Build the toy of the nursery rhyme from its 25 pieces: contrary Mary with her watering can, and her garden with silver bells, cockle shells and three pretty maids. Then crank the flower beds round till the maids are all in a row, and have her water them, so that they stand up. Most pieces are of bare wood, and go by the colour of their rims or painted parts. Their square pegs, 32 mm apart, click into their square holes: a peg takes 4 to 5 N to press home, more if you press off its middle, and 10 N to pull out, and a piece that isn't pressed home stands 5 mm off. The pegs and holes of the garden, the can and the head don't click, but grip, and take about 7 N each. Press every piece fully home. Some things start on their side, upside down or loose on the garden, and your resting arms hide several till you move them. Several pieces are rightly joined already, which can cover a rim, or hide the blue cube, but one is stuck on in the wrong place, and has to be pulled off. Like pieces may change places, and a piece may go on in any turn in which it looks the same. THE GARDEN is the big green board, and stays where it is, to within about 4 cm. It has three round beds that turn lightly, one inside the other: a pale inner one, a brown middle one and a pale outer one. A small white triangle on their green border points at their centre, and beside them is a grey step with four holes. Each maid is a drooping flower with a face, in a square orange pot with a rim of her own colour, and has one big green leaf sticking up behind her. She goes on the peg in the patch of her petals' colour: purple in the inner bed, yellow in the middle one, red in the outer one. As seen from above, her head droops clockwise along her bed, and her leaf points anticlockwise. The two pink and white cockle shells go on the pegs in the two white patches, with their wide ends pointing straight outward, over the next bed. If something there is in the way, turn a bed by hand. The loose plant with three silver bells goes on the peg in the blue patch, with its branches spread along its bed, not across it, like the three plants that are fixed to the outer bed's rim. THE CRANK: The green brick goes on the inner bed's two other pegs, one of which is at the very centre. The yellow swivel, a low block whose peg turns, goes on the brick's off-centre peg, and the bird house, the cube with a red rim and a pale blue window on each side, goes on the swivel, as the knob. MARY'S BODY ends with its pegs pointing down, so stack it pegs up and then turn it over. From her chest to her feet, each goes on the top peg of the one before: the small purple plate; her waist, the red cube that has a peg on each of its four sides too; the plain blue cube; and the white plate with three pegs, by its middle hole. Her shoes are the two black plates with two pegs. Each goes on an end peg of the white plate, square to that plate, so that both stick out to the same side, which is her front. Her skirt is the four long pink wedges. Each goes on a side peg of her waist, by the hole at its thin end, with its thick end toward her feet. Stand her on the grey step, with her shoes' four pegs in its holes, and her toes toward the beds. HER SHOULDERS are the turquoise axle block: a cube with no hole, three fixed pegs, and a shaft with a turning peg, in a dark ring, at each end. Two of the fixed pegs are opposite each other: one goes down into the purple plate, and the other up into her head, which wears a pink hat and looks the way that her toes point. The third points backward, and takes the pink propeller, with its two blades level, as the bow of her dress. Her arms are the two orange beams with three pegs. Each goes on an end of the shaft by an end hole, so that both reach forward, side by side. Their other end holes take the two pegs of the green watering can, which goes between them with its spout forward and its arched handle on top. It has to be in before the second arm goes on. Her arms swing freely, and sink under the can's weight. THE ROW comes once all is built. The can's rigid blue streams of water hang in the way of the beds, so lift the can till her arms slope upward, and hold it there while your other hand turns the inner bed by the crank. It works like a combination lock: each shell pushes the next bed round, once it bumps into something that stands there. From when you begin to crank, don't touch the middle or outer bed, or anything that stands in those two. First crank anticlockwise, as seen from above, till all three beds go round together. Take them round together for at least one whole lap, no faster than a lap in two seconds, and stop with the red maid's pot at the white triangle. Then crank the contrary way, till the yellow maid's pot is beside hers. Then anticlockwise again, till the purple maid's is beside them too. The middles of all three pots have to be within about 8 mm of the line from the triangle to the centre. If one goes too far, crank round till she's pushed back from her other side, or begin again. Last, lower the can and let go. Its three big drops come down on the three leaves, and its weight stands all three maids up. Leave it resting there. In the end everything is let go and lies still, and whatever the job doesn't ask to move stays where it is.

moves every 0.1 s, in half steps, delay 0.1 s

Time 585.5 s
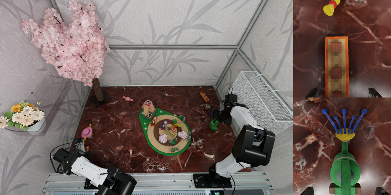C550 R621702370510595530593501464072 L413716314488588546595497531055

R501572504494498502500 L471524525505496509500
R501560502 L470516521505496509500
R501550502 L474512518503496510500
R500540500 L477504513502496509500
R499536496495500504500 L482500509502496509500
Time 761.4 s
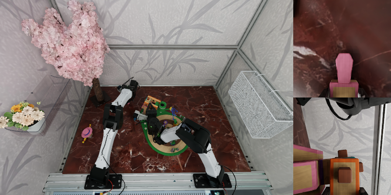C550 R506683389491493599508400494031 L457718425461584538569499572030

R504528499493502491490
R504528499493502491490
R504528499493502491490
R504528499493502491490
R503528498493502491490
R504528499493502491490
R504528499493502491490
R504528499493502491490
R504528499493502491490 L500474500
R504528499493502491490 L502450499
R504528499493502491490 L516406498507504492490
R504528499493502491490 L531376491510508484490
R504528499493502491490 L568384490513512462490
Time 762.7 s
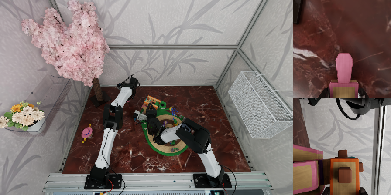C550 R506683389491493599508400494031 L459711425465585538570497571030

R504528499493502491490 L601376499521514440490
R504528499493502491490 L619390516526514423490
R504528499493502491490 L623416528527516415490
R504528499493502491490 L615444537526516411490
R504528499493502491490 L611464540524518410490
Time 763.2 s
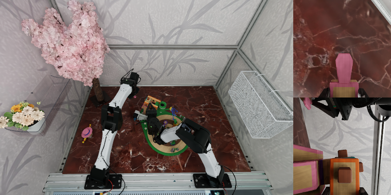C550 R506683389491494599508400494031 L477701426500588547567465565030

R504528499493502491490 L597456546527520408490
R504528499493502491490 L582434555533520406490
R504528499493502491490 L558412554537522405490
R504528499493502491490 L542390551543524405490
R504528499493502491490 L526372536547532407490
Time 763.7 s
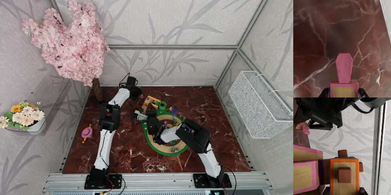C550 R506683389491494599508400494031 L490709431546574548545433559030

R503528498493502491490 L513358523552538411490
R504528499494502489490 L493350498557546417490
R504528499493502491490 L476346476562552421490
R504528499493502491490 L462348438568562431490
R504528499493502491490 L452348410574568442490
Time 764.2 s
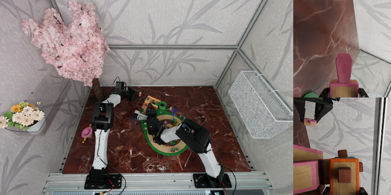C550 R506683389491494599508400494031 L486702431582534546514410542030

R504528499493502491490 L479358376575572456490
R504528499493502491490 L508366354575574469490
R504528499493502491490 L544380361566564481490
R504528499494502489490 L569394377557554488490
R504528499493502491490 L565410408545540493490
